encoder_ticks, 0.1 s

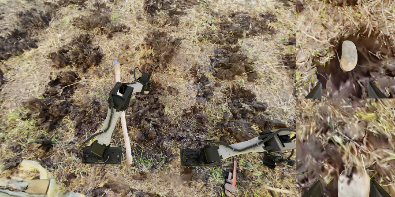R joints -80 153 79 18 28 33, 12 -792 25, -36 -56 -74, -85 53 1, 67. L joints -24 151 104 -10 -10 -15, 551 65 96, 56 -5 -82, -11 -99 -1, 62. Camera -162 7 1170, 49 2 -87, 2 -100 -1
1137,3790,2945,2248,2362,2426,67,1770,3769,3226,1936,1929,1878,62

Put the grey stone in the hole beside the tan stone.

1130,3796,2937,2249,2348,2425,62,1771,3774,3228,1934,1935,1877,62
